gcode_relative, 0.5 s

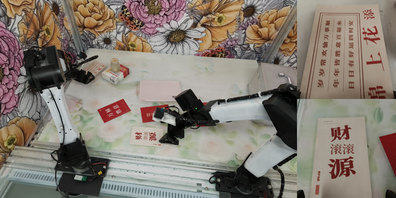R 168 4 46, -1 67 -74, 100 -1 -2, 95. L 488 453 31, 69 -25 -68, -37 -93 -3, 89. Camera -246 20 723, 65 7 -76, 11 -99 0

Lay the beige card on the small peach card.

T1 G91 G1 X-0.4 Y-0.2 Z-0.6 A-0.1 B0.1 C0.2 S95.4
T2 G91 G1 X0.5 Y0.3 Z-0.2 A0.1 B-0.2 C-0.2 S83.9
